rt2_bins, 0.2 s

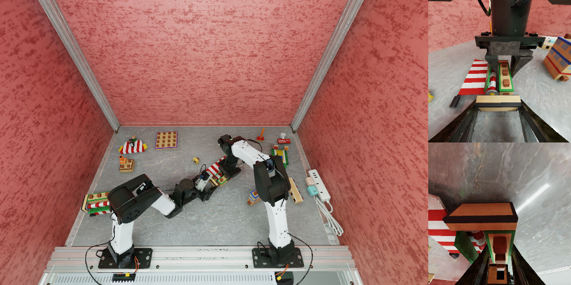R 354 -112 32, -10 13 -99, -76 -65 -1, 31. L 313 -37 48, 61 -73 -32, -77 -64 0, 63. Camera -122 -36 893, 63 -1 -77, -1 -100 1

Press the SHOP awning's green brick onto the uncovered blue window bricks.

0 128 128 128 128 128 128 207 129 127 125 128 127 128 118
